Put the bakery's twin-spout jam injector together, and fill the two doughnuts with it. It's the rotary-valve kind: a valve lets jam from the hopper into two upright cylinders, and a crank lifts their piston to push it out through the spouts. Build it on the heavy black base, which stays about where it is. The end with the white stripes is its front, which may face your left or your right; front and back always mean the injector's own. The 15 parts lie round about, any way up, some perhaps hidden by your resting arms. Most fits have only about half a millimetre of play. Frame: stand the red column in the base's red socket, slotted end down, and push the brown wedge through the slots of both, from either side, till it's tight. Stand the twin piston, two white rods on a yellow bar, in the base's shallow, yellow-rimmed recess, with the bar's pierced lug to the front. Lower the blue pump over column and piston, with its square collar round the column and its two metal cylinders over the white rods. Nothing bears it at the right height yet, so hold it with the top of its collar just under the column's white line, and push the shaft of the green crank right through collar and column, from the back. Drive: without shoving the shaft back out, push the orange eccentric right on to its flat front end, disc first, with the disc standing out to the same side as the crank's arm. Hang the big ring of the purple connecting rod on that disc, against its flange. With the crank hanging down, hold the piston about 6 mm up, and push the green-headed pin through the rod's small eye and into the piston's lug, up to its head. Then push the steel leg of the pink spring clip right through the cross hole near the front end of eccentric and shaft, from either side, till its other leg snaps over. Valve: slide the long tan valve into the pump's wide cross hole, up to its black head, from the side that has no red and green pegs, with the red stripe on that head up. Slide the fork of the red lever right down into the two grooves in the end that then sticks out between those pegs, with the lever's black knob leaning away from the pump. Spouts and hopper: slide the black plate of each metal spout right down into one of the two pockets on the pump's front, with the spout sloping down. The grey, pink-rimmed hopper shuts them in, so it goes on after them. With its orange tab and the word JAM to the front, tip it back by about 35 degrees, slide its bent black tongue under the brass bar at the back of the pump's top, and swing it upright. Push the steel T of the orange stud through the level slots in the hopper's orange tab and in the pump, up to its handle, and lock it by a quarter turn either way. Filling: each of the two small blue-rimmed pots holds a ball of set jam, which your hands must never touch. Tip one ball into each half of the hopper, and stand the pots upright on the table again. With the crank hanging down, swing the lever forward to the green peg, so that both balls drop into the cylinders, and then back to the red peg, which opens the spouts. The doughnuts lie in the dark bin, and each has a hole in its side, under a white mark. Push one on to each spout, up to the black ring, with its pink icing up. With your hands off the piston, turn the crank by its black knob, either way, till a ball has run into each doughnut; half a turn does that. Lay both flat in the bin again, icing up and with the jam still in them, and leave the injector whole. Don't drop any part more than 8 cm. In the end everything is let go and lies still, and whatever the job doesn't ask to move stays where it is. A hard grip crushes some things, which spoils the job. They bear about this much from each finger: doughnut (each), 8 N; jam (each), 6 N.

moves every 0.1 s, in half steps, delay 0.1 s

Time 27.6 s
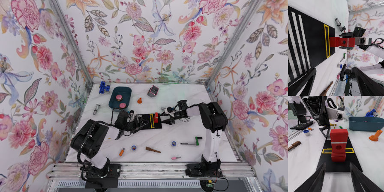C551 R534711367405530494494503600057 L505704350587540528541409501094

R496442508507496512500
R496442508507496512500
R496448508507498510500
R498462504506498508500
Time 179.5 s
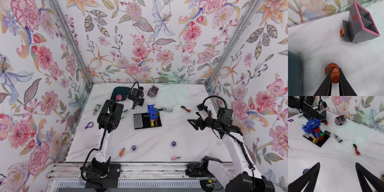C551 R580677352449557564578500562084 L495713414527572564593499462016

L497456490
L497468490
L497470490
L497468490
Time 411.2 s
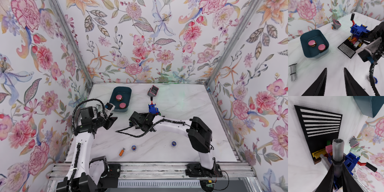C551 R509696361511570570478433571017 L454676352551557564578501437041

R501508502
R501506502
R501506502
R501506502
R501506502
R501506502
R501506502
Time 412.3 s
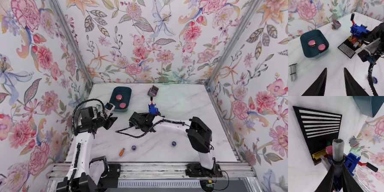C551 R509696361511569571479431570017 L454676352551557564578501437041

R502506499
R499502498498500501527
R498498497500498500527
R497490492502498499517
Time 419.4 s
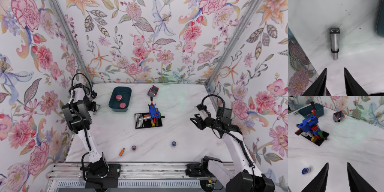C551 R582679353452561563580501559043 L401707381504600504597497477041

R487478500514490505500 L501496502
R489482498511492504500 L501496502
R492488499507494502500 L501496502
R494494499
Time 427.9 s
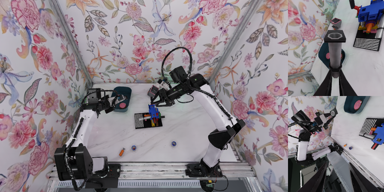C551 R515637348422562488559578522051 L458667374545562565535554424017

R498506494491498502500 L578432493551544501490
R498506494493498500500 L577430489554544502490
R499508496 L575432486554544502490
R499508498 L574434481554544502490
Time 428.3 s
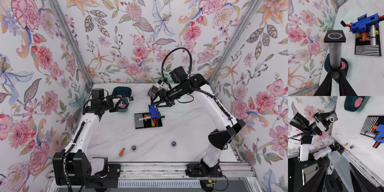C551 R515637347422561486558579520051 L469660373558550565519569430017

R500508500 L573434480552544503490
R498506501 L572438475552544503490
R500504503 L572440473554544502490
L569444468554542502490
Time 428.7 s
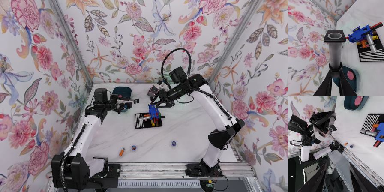C551 R515638347422561485558579519051 L479654370570539560505581442017

L567446466555542503490
L566448465555542503490
L565450463557542502490
L562456460557540502490
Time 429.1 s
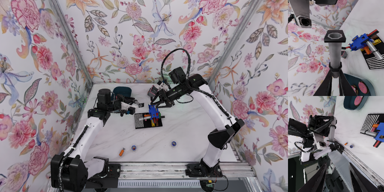C551 R515638347422561485559579519051 L488650365581529552493591459017

L560462460554538502490
L544466469543528500490
L537468472542526498490
L533474475539522498490
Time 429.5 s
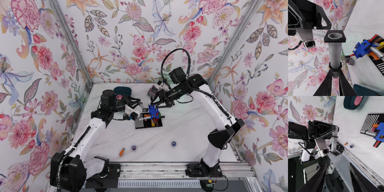C551 R515638347422561485559579519051 L495647361588521543487597478017

L532480473536522501490
L530482477530520500490
L525484481527516499490
L522488483526516498490
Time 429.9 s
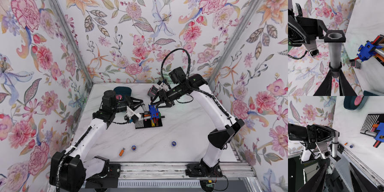C551 R515638347422561485558579519051 L499645358591517537485598491017

L522492483523514497490
L523496485522514499490
L523496485522514499490
L517494489517510499490
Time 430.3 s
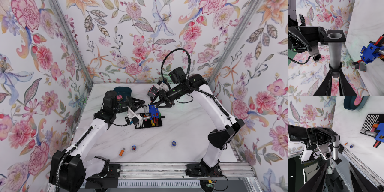C551 R515638347422561485558579519051 L502644356593515533485599499017

L511496492513506497490
L508496494509504498490
L508496494509504498490
L508496494509504498490
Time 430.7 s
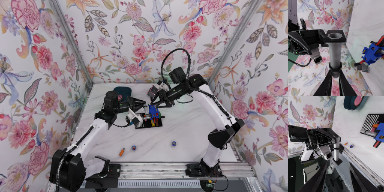C551 R515638347422561485558579519051 L503644356594514532484599502017

L506496495506504498490
L506498495
hold
hold
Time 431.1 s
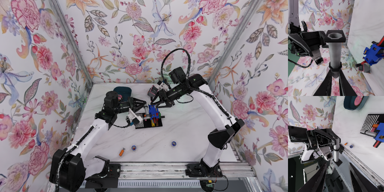C551 R515638347422561485558579519051 L503644355594513530485599505017

hold
hold
hold
hold
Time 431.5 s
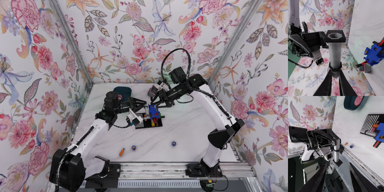C551 R515638347422561485558579520051 L504644355595512530485599506017

R490506497
R479512496
R468520494
R464526495502502499500
R471520495
R476512498506504501500
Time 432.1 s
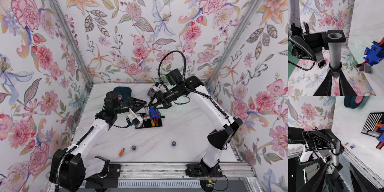C551 R510642347423562483559579519051 L504644355595512530485599506017

R480506500507506502500
R480504497507504502500
R484500495507504502500
R484496495507504502500
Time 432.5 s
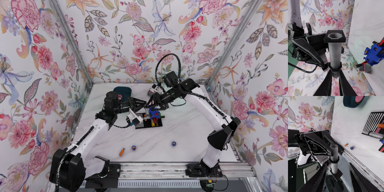C551 R507645347423562484559579519051 L504644355595512530485599506017

R486498495504504502500
R485500494
R490498493
R494498495
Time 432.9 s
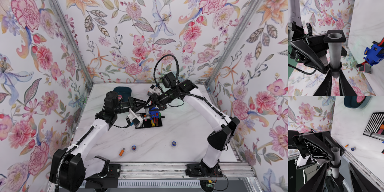C551 R505646347423561485559579519051 L504644355595512530485599506017

R496494495
R499494496506502501500
R501494494
R500494493
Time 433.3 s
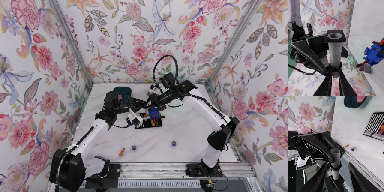C551 R505646347423561485559579519051 L504644355595512530485599506017

R501492494
R499492496
R500496500
hold
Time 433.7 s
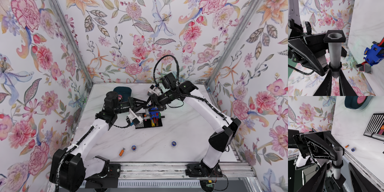C551 R505645346422561487558579520051 L504644355594512530485599505017

hold
hold
hold
R501504502497500500460
R502506503497502500460
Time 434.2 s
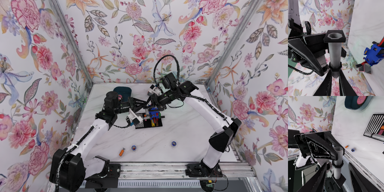C551 R505645346422561487559578520033 L504644355594512530485599505017

R502506503497502500467
R501504504497502500478
R501502504497500500478
R501502504497500500478
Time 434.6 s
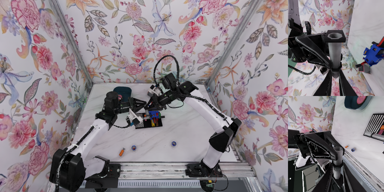C551 R505646346422561487559579520023 L504644355594513530485599505017

R501502504
R501502504
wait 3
R500502500500500500514
R500502500500500500508
R518490504502500499507
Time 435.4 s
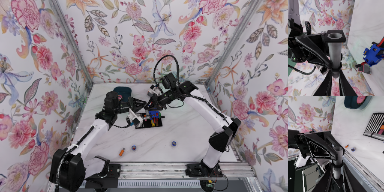C551 R505645346422562487559578519033 L504644355595513530485599504017

R536476505
R552464508
R558458506
R539476498
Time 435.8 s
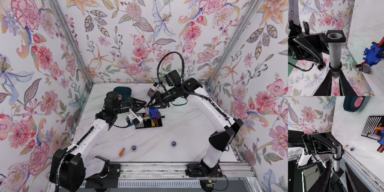C551 R511640349422562490559578520031 L504644355595513530485599504017

R520494490496494498500
R506508488494494499500
R500510490497496500500
R500504493
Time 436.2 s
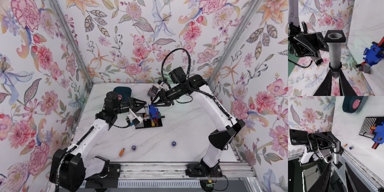C551 R514638349422562489560578519031 L504644355595513530485599505017

R500504493
R499500496
R499498496
R500496497
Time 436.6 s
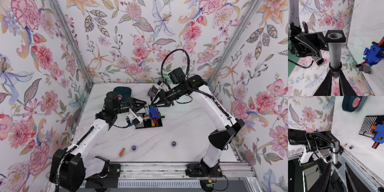C551 R514640348423562488560578519031 L504644355594513530485599505017

R500496497
R500494497
R500492497
R500492497
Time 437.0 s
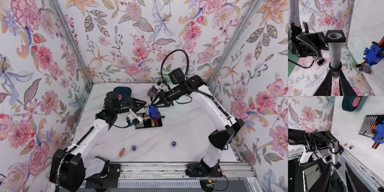C551 R514640349423562487560578519031 L504644355594513530485599505017

R500492497
R500494497
hold
hold
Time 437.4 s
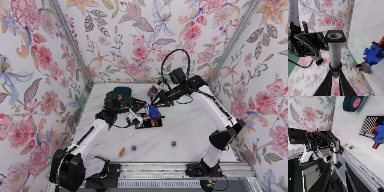C551 R514639348422562488559578520031 L504644355594513530485599505017

hold
hold
R506496501497500500521 L498500501
R510494503498498501521 L497500502502500499490
R512492503498498501511 L494502502
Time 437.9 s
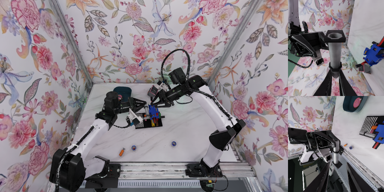C551 R514639348422561487559579520051 L504644355594513530485599505017

R510496503 L496500501
R508500504 L497502500
R506504505
R505504506
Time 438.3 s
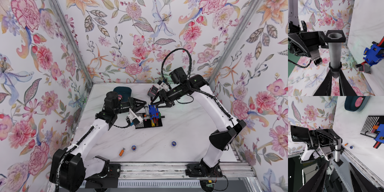C551 R515638347422561487558579521051 L504644355594513530485599505017

R506504508
R504504509
R503504508
R499506506 L499506498
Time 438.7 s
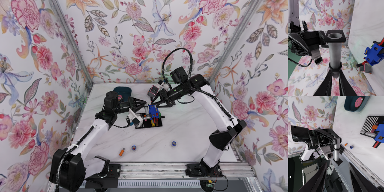C551 R515637347421561487557579521051 L503643355595512530486599506017

R498510504 L500506497
R498510504 L502508499
R498508504 L500506500
L500504500
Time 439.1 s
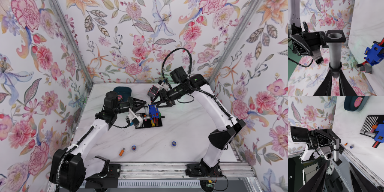C551 R515638348422561486558579520051 L503644355595512530486599506017

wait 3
R486506495
R476514491
R464522489
R459522489
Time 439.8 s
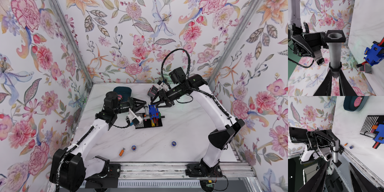C551 R513641348422561485558579519051 L503644355595512530486599506017

R468506491
R476502498507506502500
R480502500508506501500
R483504498507506500500
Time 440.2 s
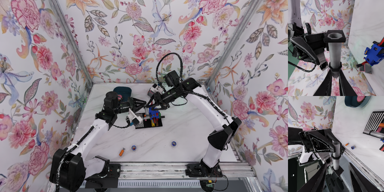C551 R508644347422561483558579518051 L503644355595512530486599506017

R484498495508504501500
R485498497508504501500
R488498497507506500500
R488498497507506500500
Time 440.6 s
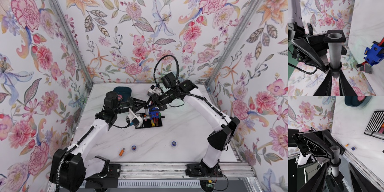C551 R505646346422560483558579518051 L503644355595512530486599506017

R489496496507506500500
R495494496507504500500
R499490498507504500500
R502488499507504500500
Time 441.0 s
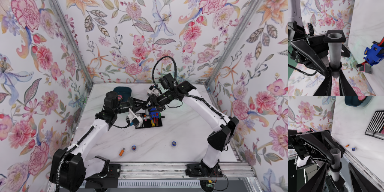C551 R504647346422561484558579518051 L503644355595512530486599506017

R502488499507504500500
R500488497507504500500
R502488496506504501500
R502488496
